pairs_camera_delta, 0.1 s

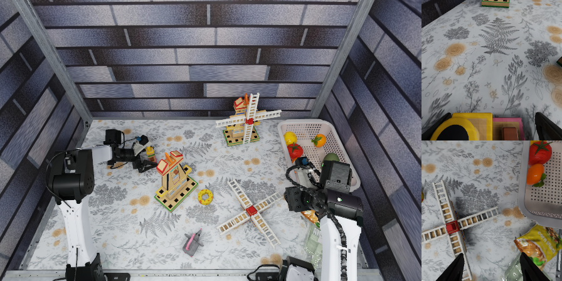R 266 168 733, -11 10 99, 98 -13 12, 60. L -259 71 1049, 81 7 58, 37 71 -60, 93. Camera 874, 0 -64 -77

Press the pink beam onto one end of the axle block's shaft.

R: position x=+0 y=-1 z=+0 rotation rx=+0.4 ry=+0.0 rz=+0.0 grip=+1 | L: rotation rx=+0.0 ry=+0.1 rz=+0.0 grip=-42
